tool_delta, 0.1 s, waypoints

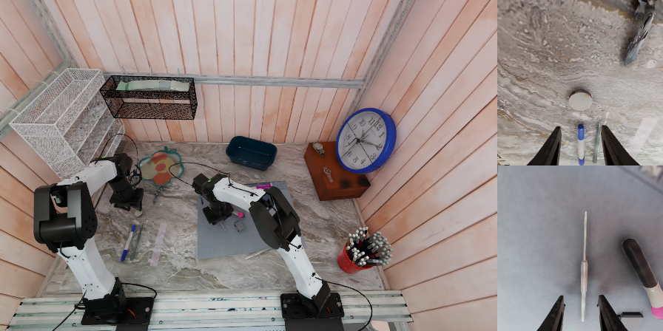R -81 830 403, 0 100 0, 85 0 52, 34. L -417 798 431, 0 100 -7, 100 0 2, 41. Camera 853, 3 77 64, 100 -4 0

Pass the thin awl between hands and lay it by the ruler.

R497500510500497500499 L505499479501506500499
